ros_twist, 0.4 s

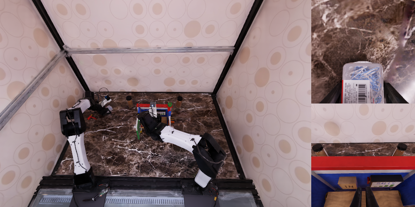R 374 -42 200, 91 -4 -41, -4 -100 0, 6. L 534 351 14, 40 -36 -84, -67 -75 0, 65. Camera -121 -72 885, 64 2 -77, 2 -100 -1

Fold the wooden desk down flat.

right_twist: {linear: {x: 0.000, y: 0.010, z: 0.009}, angular: {x: 0.02, y: 0.15, z: 0.03}}
right_gripper: {position: 0.004}
left_twist: {linear: {x: -0.057, y: -0.010, z: 0.103}, angular: {x: -0.11, y: -0.02, z: -0.15}}
left_gripper: {position: 0.066}
